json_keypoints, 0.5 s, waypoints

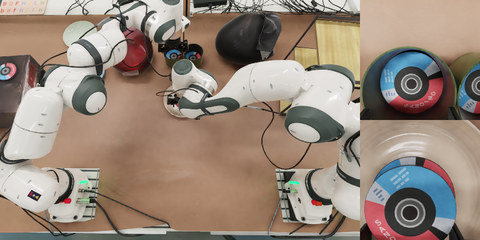R 385 25 27, 0 0 -100, 4 -100 0, 89. L 647 71 83, 3 1 -100, 2 -100 -1, 88. Camera -37 23 1038, 32 1 -95, 0 -100 -2
{"right": {"points": [385.0, 24.9, 146.6, 383.2, 79.0, 26.5, 387.5, -29.6, 26.8]}, "left": {"points": [642.6, 69.9, 203.3, 647.7, 16.9, 82.8, 645.4, 125.1, 83.8]}}

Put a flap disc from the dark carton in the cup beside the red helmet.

{"right": {"points": [384.2, 23.9, 148.0, 382.6, 69.1, 27.8, 386.2, -22.1, 28.1]}, "left": {"points": [624.4, 83.4, 246.1, 629.5, 29.4, 126.0, 626.7, 137.9, 126.2]}}
